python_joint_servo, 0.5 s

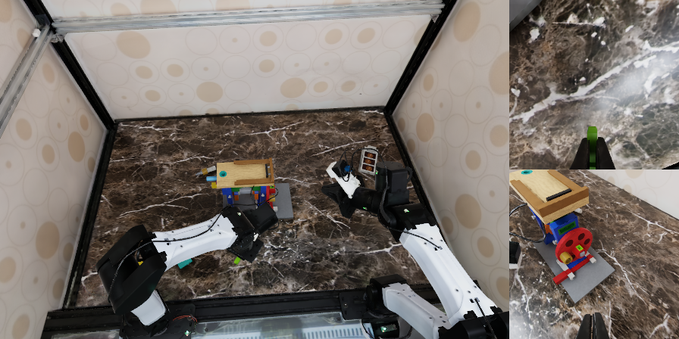R joints 6 55 41 -26 -35 -26, 272 -180 200, 56 64 -52, 75 -66 0, 0. L joints -58 96 60 -50 -4 -22, 169 58 50, 10 -3 -99, -59 -81 -4, 7. Camera -113 46 927, 54 -4 -84, -7 -100 0
right.servo_j([0.103, 0.961, 0.714, -0.451, -0.613, -0.460])
right.gripper.move(0.000)
left.servo_j([-1.017, 1.669, 1.047, -0.875, -0.065, -0.377])
left.gripper.move(0.007)

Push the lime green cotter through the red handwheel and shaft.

left.servo_j([-1.017, 1.659, 1.059, -0.886, -0.065, -0.377])
left.gripper.move(0.000)
